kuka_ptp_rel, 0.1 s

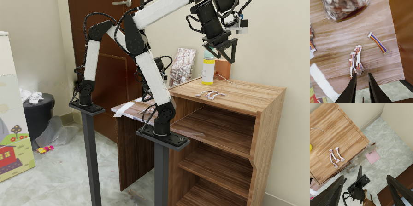R joints -57 66 93 -90 -8 -15, 135 -416 394, 37 -31 -88, -64 -77 0, 94. L joints -36 103 57 -24 -10 -19, 320 50 100, 37 -7 -92, -25 -97 -3, 25. Camera -644 -741 523, 73 59 -35, 63 -77 0

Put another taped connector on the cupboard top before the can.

L: PTP_REL {A1 0.71, A2 0.85, A3 -1.02, A4 2.26, A5 0.12, A6 0.78}
L: GRIP(25.5)
